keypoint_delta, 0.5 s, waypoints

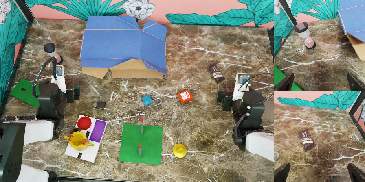R 341 788 365, 14 46 88, 99 -9 -11, 97. L -304 793 407, -13 43 89, 98 20 4, 96. Camera 873, -2 91 42, 100 2 0

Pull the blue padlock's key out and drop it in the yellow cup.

R438492503561571442489578420 L531465477577505447577585488
